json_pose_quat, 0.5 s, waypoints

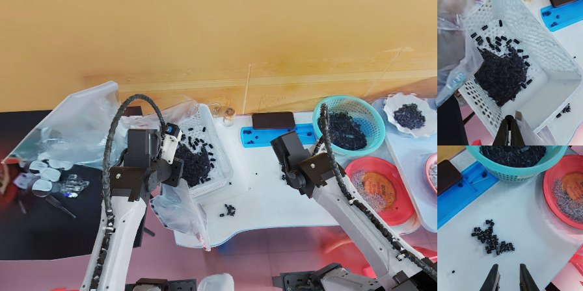R 306 -215 165, 40 -44 -80, -69 -72 5, 22. L 328 161 201, 48 -26 -84, -39 -92 6, 5. Camera 48 52 844, 46 -2 -89, -6 -100 -1
{"right": {"position": [0.306, -0.215, 0.165], "rotation": [0.140, 0.884, -0.347, 0.282], "gripper": 0.022}, "left": {"position": [0.328, 0.161, 0.201], "rotation": [0.084, 0.942, -0.181, 0.271], "gripper": 0.005}}

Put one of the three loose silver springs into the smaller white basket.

{"right": {"position": [0.268, -0.335, 0.166], "rotation": [0.196, 0.801, -0.493, 0.279]}, "left": {"position": [0.383, 0.133, 0.161], "rotation": [0.014, 0.980, -0.053, 0.191], "gripper": 0.002}}
